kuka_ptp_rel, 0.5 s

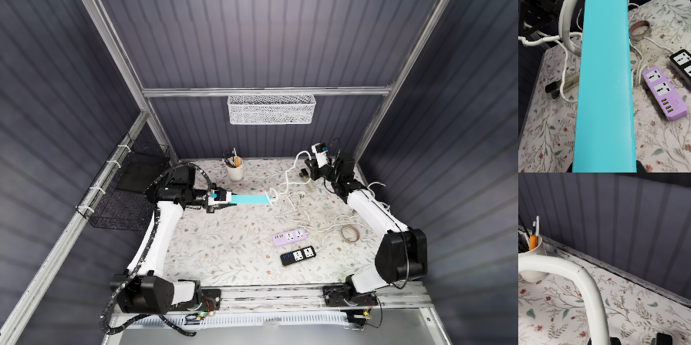R joints 7 91 70 1 -24 -8, 477 -176 281, 80 51 -31, 53 -85 -1, 7. L joints -3 79 79 -62 63 89, 277 141 306, 16 -90 -41, -90 4 -44, 30. Camera -86 49 912, 63 -1 -78, -2 -100 -1

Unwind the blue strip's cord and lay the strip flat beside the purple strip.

R: GRIP(0.0)
L: PTP_REL {A1 -0.13, A2 -0.19, A3 -0.33, A4 0.58, A5 -0.09, A6 -0.44}
L: GRIP(0.0)
